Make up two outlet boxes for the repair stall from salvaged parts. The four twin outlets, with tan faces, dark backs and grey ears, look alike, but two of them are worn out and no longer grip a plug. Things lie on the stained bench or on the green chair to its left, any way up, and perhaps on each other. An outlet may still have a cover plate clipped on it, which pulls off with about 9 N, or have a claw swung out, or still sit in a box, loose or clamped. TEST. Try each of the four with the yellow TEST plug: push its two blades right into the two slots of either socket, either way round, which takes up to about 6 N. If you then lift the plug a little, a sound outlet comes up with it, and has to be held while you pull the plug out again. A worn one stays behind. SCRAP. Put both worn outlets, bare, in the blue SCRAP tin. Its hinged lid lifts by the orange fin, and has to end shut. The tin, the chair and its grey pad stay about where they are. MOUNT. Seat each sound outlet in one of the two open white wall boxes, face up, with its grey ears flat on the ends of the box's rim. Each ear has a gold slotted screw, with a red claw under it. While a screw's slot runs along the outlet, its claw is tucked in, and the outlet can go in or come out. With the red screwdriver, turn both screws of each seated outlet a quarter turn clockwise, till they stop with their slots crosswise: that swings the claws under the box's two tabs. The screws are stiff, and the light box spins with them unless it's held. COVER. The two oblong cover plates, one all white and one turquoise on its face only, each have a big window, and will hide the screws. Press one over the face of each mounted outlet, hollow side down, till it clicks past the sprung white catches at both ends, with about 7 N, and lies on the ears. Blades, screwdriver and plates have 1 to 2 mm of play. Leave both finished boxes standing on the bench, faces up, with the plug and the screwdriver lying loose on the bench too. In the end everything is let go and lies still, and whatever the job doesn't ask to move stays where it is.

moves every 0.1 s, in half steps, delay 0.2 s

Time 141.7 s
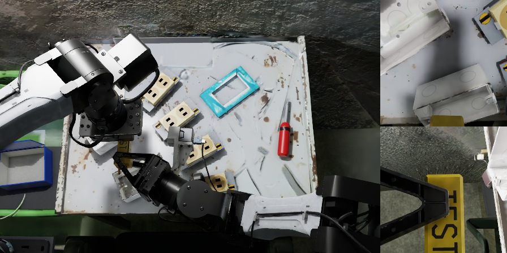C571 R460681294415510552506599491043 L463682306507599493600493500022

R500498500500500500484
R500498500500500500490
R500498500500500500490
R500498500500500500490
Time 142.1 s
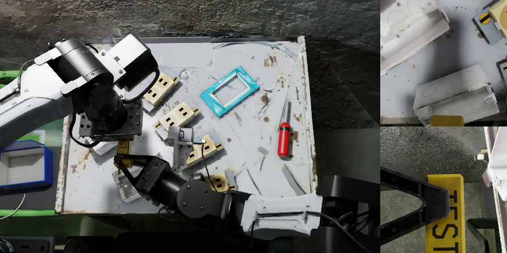C571 R460681294415510552506599491024 L463682306507600493600493500022

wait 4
L500500500500500500518
L500500500500500500518
L500500500500500500513
R500492500
R500492500
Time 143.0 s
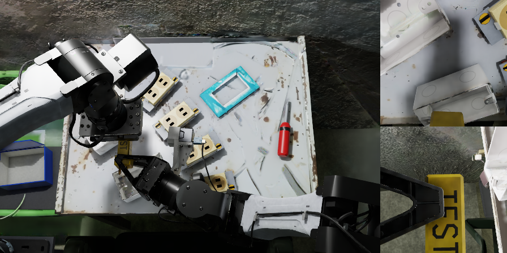C571 R460682294415512551508599490024 L463682306507600493600493500039

R500492500
R500492500
R500492500
R500492500
R500492500
R500494500
R500496500
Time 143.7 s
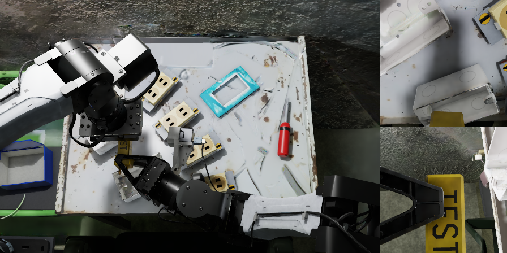C571 R460681294415511552507599490024 L463682306507600493600493500039

hold
hold
hold
hold
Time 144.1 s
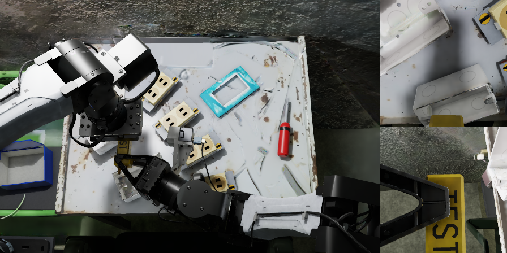C571 R460681294415510552506599491024 L463682306507600493600493500039

L497474504
L494448505
L492416506
L485402501
L469418493496504502500
L458440488497508499500
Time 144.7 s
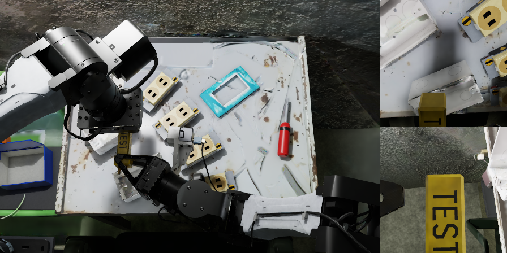C571 R460681294415510552506599491023 L466669309512599497599488499039

R502496504512498494490 L436456481507518483500
R505492509526496489490 L426444479524528463500
R508486516550494479490 L423432481534534449500
R513480520569492471490 L440428493539538441500
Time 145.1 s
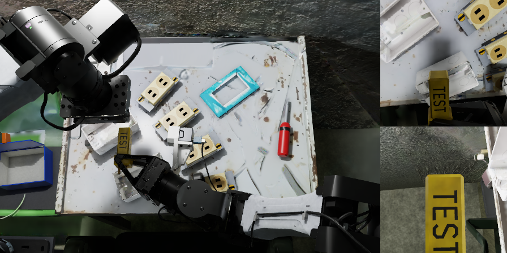C571 R460681295415510551508599494023 L458662307518598498598482494039

R515478519583490464490 L471450504533534451500
R516478519592488459490 L488474506526532464500
R513478516596488459490 L505490504516526478500
R508478516599486460490 L509496504511518486500
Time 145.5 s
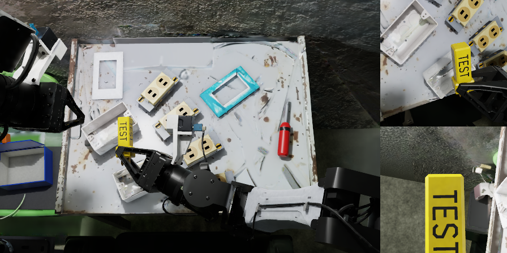C571 R462679299414506551523593528023 L448651305541590511590461478039

R502484512602486463490 L509496504508512489500
R499494512602486463490 L506498503505506493500
R493512508603486465490 L502498504503504494500
R488530508602486463490 L502498504504502495500
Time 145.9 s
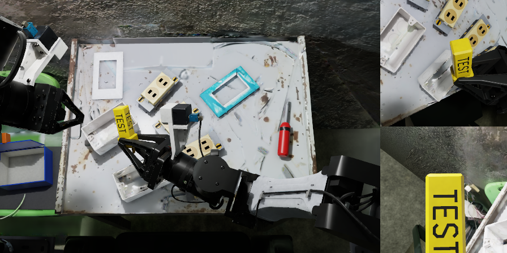C571 R463675304412498547534565567023 L448651305546588510586458471039

R483532506594488467490
R482518505586488474490
R485502501568488483490
R487500497554490488490
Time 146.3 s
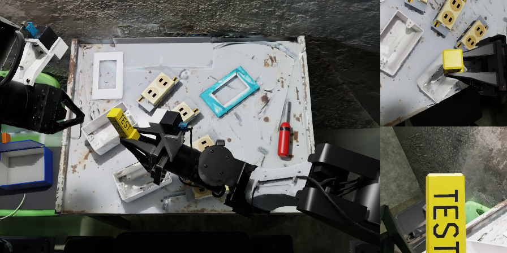C571 R462680306408496540538523590023 L449651306548587511585457470039

R491502496535494493490
R491508496521496496490
R494510497510496497490
R494510497
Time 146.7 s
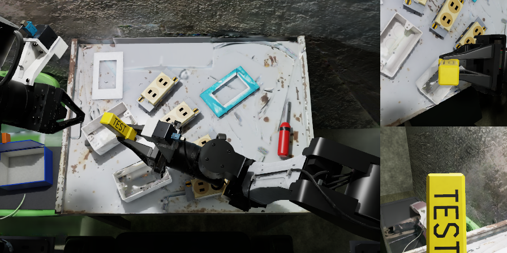C571 R461679307407491535535502594024 L449650306548587512585457469039

R495510498
R496510500
R498510501
R500508500
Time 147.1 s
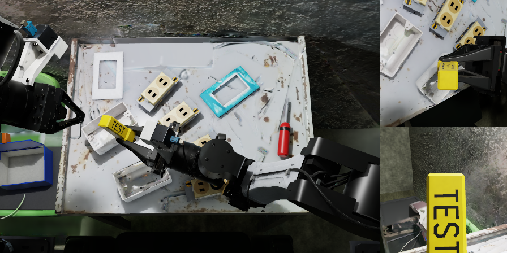C571 R461679306406491534534500594024 L449650306548587512585457469039

hold
hold
hold
hold
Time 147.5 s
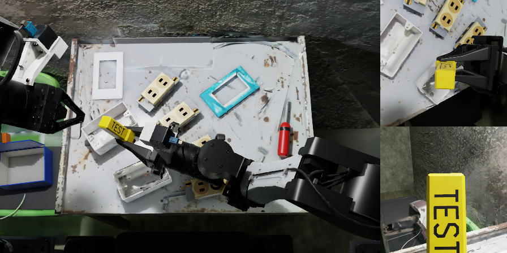C571 R461680306406491534534500594024 L449650306548587512585457470039

hold
L509520500499500498500
L519538502
L531554504500500496500
L540552511503500494500
L537532515505500493500
L536522517508500494500
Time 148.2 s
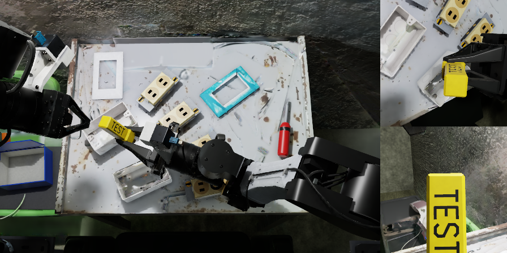C571 R461680306406491534534500594024 L450660305547588509586457472039

L534518518508500494500
L533526512505502497500
L526526511
L522520511
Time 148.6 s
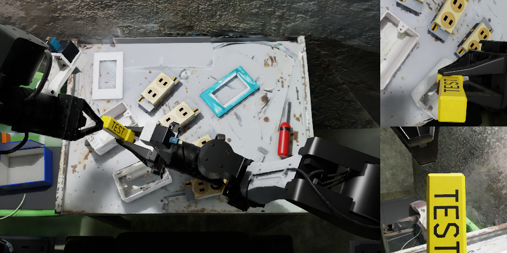C571 R461680306406491534534500594024 L454663306550586510584455471039

L520520512
L519522510
L520524508
L519524506
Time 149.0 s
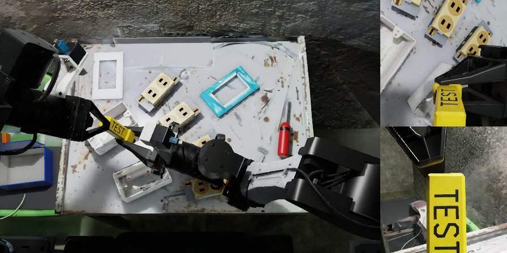C571 R461680306406491534534500594024 L456665307550586511584454470039

L519524506
L515518508
L513514507
L510510506
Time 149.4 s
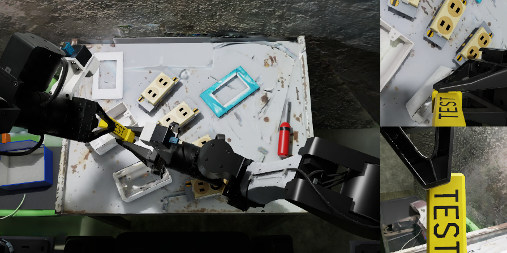C571 R461680306406491534534500594024 L458668307550586511584455470039

L509510504
L508510503
L508510503
L505508502
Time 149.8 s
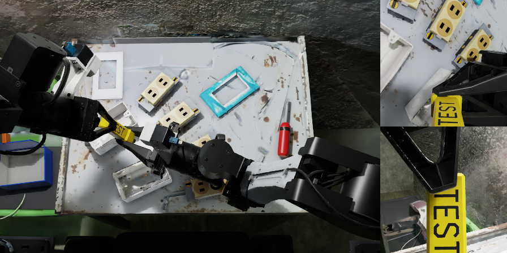C571 R461680306406491534534500594024 L458668308551585512584455470039

L503504501
hold
hold
L500500500500500500471
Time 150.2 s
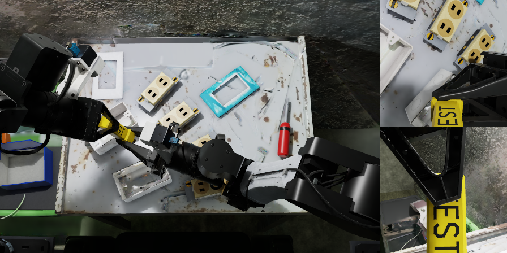C571 R461680306406491534534500594024 L459669308550586511584455470039

L500500500500500500471
L500500500500500500485
L500500500500500500489
L500500500500500500489
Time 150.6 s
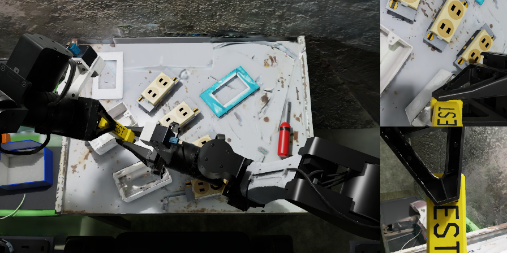C571 R461680306406491534534500594024 L459669308550586512584455470022

L500500500500500500489
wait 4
R500500500500500500518
R500500500500500500518
R500500500500500500513
hold
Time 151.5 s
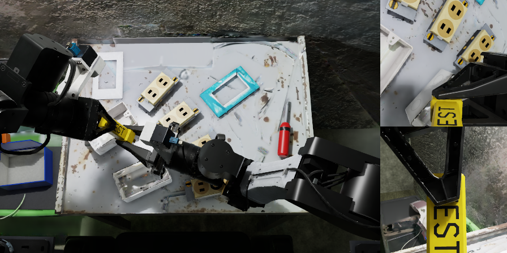C571 R461680306406491534534500594040 L459669308550586512584456470022

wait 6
R519502493
R538504487
R562508477
R572492474
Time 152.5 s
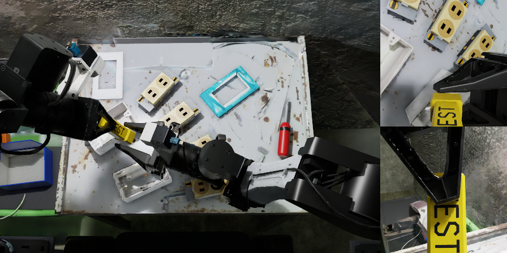C571 R463682305406493534534500594041 L459669308549586512584456470022

R562464477505500509500
R547444482507500514500
R524440490508500516500 L509506527506510511490
R512450494506498512500 L521512554514520522490
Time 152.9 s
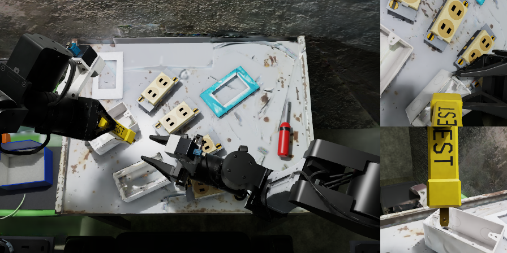C571 R473688302406497535535500594041 L459669308549586512584456470022

R504460495505498509500 L538516600525536539490
R504466495504498507500 L547512631537550551490
R503466496503498505500 L547520631538552552490
R503468496503500505500 L540536612536548551490
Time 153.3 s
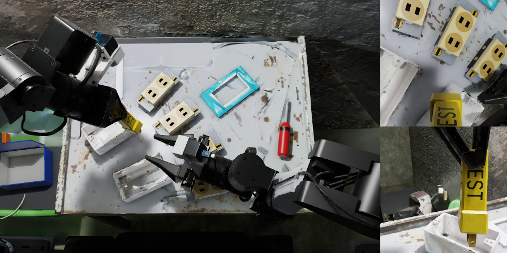C571 R474686302406494535535500594041 L466674321537592511585471456022

R503472496 L521540575526536541490
R501486497 L510538554519526533490
L493522535513516520490
R499504498 L488508529509508513490
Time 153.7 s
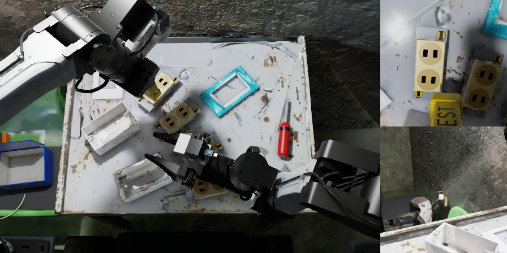C571 R475681301406491534534500594041 L473682335522596517578494437022

R500504500 L488498520508504507490
R500504500 L492492515506502503490
L496492513
L497492513
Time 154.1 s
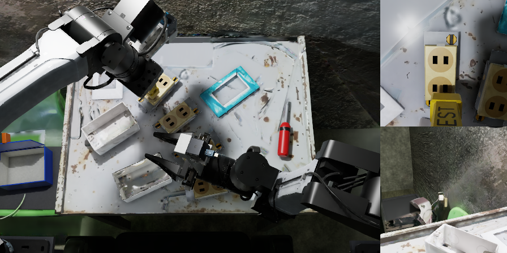C571 R475681301406491534534500594041 L473684337518597519576499434022

L497492513
L497492513
L497492513
L498494510
L497498506
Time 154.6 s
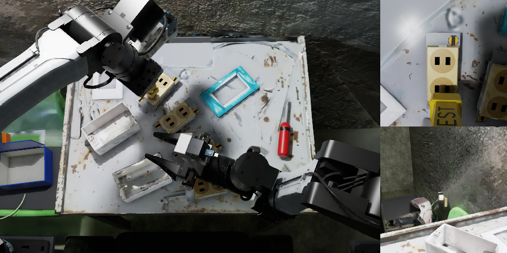C571 R475681301406491534534500594041 L473683338518596520575500434022

L495502503
L496502500
L496502500
hold
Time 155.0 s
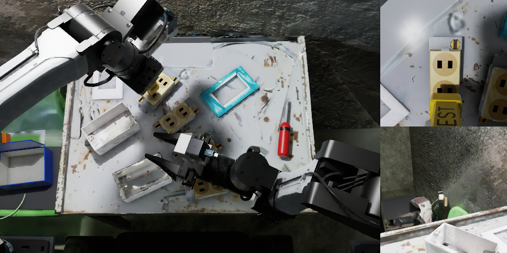C571 R475681301406491534534500594041 L473683338517596521575501434022

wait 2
L500506500
L500510500
L500512500
L501516502
L501518502
L500520500
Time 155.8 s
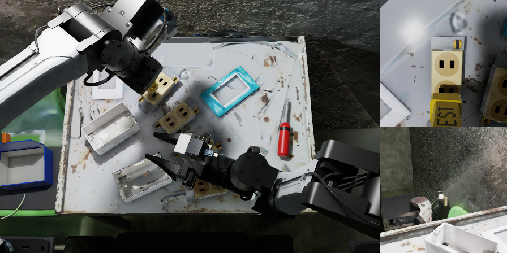C571 R475681301406492534534499594041 L473683339517596521575501434022

L499518498
L499516498
L499512498
L499512498
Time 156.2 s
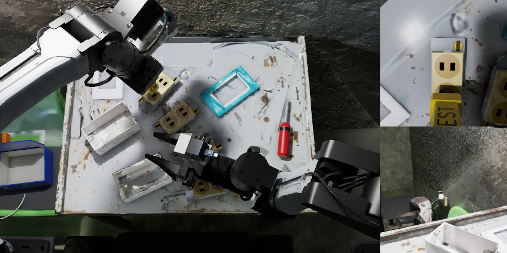C571 R475681301406492534534499594041 L473685339517596521575501434022

L499512498
L499510498
L499506498
hold
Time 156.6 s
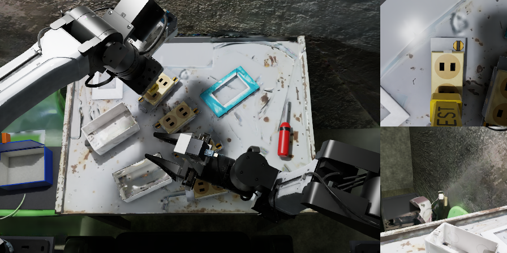C571 R475681301406492534534499594041 L473686339517596521575501434022

hold
hold
hold
L504502498
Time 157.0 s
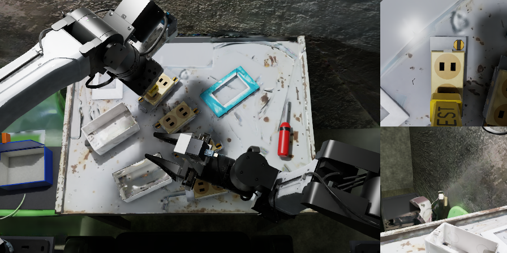C571 R475681301406492534534499594041 L473686339517596521575501434022

L505506497
L504510495
L504514495
L504516495
L505514497
L505518497
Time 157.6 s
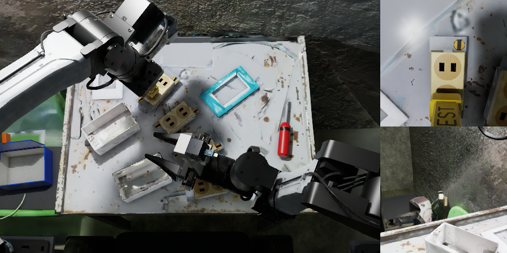C571 R475681301406492534534499594041 L472688339517596520575501434022

L505522497
L504526495
L505526497
L505518497
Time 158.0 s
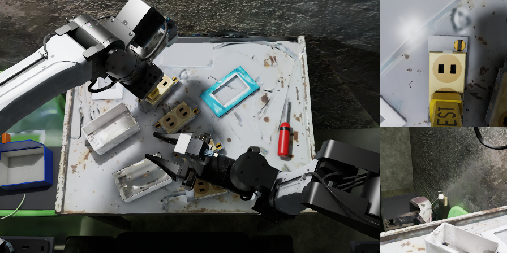C571 R475681301406492534534499594041 L472691339517596520575501434022

L504516495
L504516495
L504516495
L504516495
L504516495
L504516495
L504516495
L504516495
L503516496
L504516495
L504516495
L504516495
L501498497
L500478500
L500470500
L500462500
L500468500
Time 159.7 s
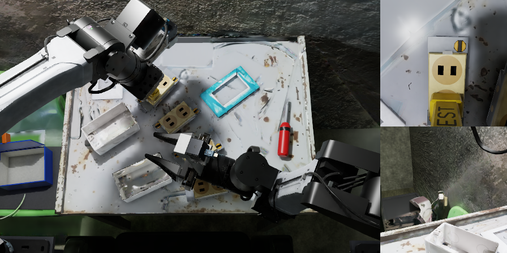C571 R475681301406492534534499594041 L472690339517596520575501434022

L500476500
L499482498
L500482500
L501484502
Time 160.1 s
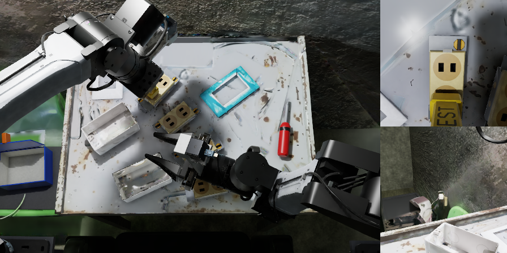C571 R475681301406492534534499594041 L472688339517596520575501434022

L501484502
L501486502
L502490499
L502496499
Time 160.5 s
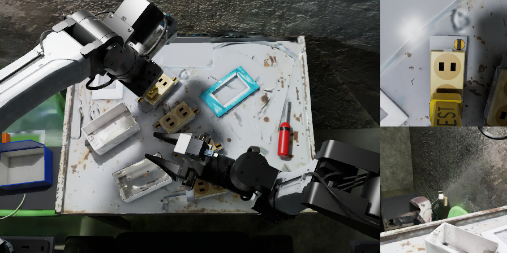C571 R475681301406492534534499594041 L472687339517596520575501434022

hold
L503496501
hold
hold
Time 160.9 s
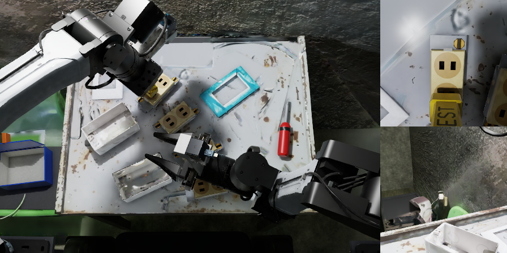C571 R475681301406492534534499594041 L472687339517597520575501434022

hold
R528494501495504494500 L503482496
R557490502489510488500 L504466491500502500490
R590478501484516481500 L522452464500510500490
R607466510480522479500 L540448434498518501490
R592478513481520481500 L550470409496526502490
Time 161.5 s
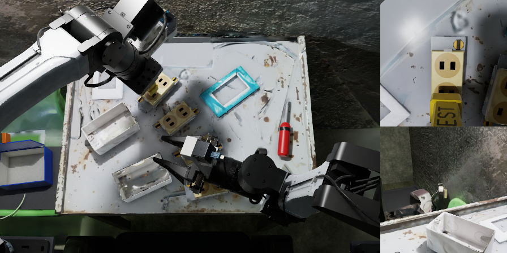C571 R482681299407499536536500593041 L473683339517596521575501434022

R573498514481518481500 L555484397498528501490
R540526511484512481500 L539496419500522500490
R520542508485508483500 L520510442500514500490
R508534507489504488500 L506516472501508497490
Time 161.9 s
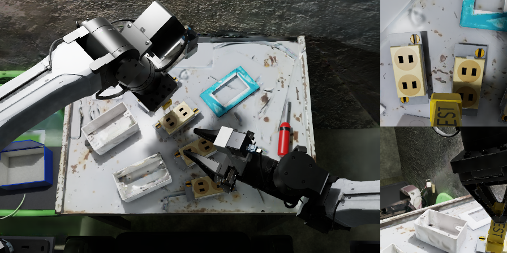C571 R495673300410505543544503590041 L482681325519597517565501424022

R506522508492504493500 L498514492
R505514506495504496500
R504508507 L500490500504500495490
R503506505 L500488500504500495490
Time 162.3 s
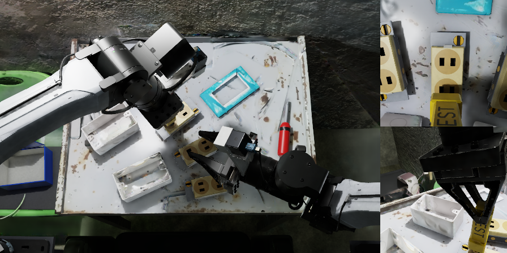C571 R496676300411511544544504589041 L483685322517597515562501422022

R503504505 L499488498
R502502504 L498488496
L498488496
L498490496
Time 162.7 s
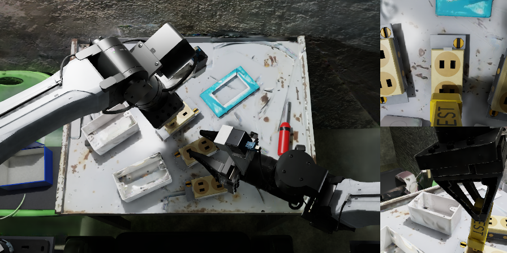C571 R496677301411512545546505589041 L483685322518597516562501422022

L499496498
hold
L499504498
L499504498
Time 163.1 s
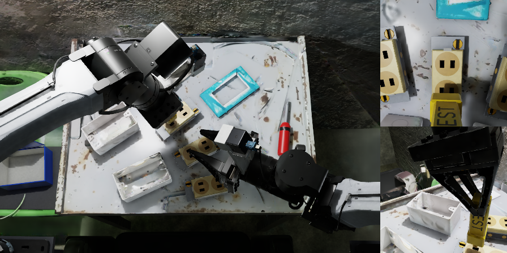C571 R496677301412512545546505589041 L483683322520597517562501422022

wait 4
L502504499
L504508498
L504512500
L504514500
L504514500
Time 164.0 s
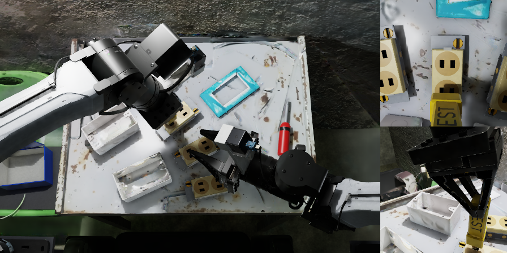C571 R496677301412512545546505589041 L483684322520597517562501422022

L504516500
L504514498
L504512498
L504510498
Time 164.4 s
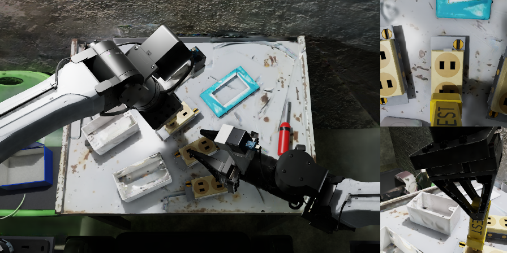C571 R496677301412512545546505589041 L483685322520596517562501422022

L503508501
L502508499
L502508499
L502508499
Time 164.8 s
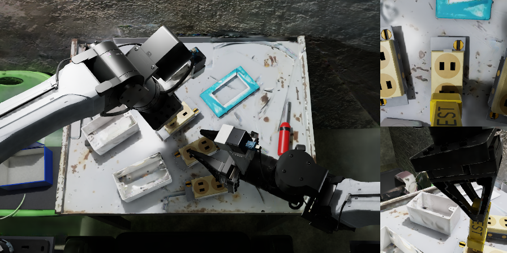C571 R496677301412512545546505589041 L483685322520596517562501422022

L502508499
L502506499
L500506500
L500506500
L500506500
L500506500
L500506500
L500504500
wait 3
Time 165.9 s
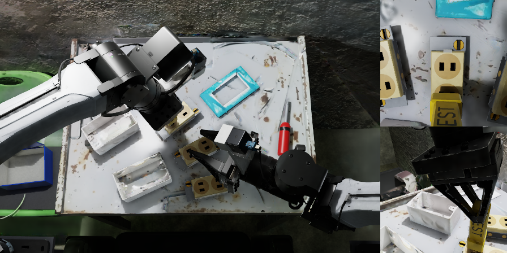C571 R496677301412512545546505589041 L483686322520597517563501422022

L500502500
L502508499
L502512499
L500516500
L499520498
L499520498
L499524498
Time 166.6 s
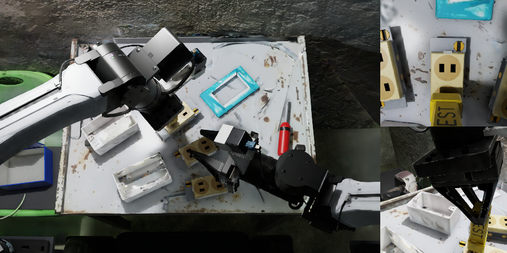C571 R496677301412512545546505589041 L483687322520597517563501422022

L499526498
L499530498
L500530500
L500522500
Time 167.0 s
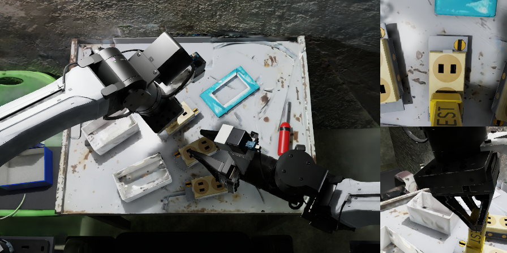C571 R496677301412512545546505589041 L483691322520597517563501422022

L500518500
L499518498
L496516497
L496516497
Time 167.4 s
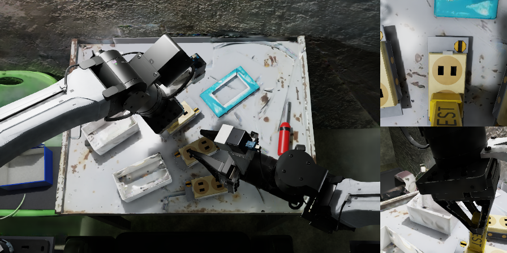C571 R496677301412512545546505589041 L483691322520596517563501422022

L496518497
L496516497
L495516496
L495516496
L495518496
L495516496
L495516496
L495516496
L497498499
L500478500500500500490
L500470500
L500462500
L501464502
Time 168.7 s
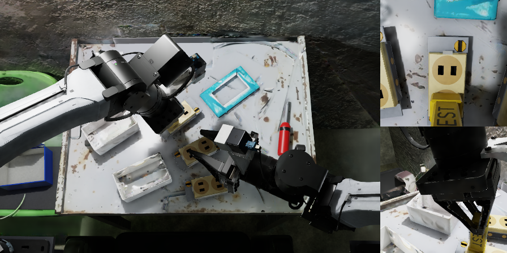C571 R496677301412512545546505589041 L483691322520596517563501422022

L500472500
L500478500
L500480500
L500480500
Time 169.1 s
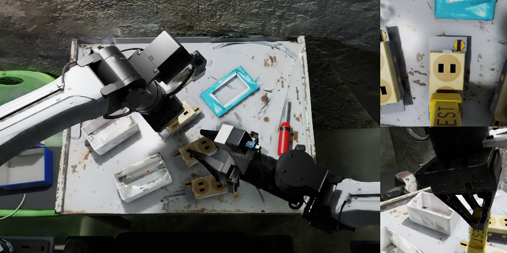C571 R496677301412512545546505589041 L483689322520596517563501422022

L500480500
L501482502
L501484502
L501488502
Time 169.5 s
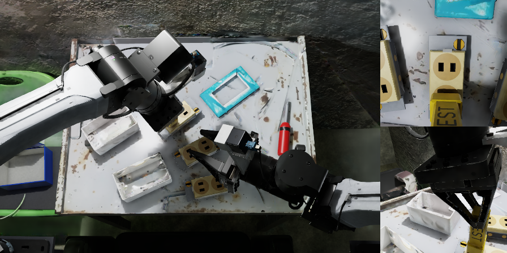C571 R496677301412512545546505589041 L483688322520597517563501422022

L500492500
L502494499
L502494499
L501494502
